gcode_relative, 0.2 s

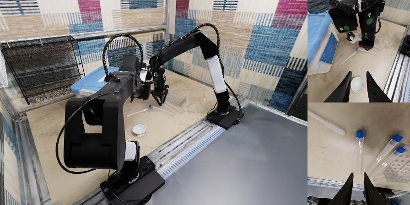R 242 -68 63, -15 -5 -99, 32 -95 0, 25. L 194 90 202, 46 -64 -62, -82 -58 0, 33. Camera -327 460 564, 65 -54 -54, -64 -77 0

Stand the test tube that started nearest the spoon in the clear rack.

T1 G91 G1 X-0.3 Y-1.4 Z-20.0 A0.0 B0.0 C0.0 S26.3
T2 G91 G1 X0.0 Y0.0 Z0.0 A0.0 B0.0 C0.0 S34.4
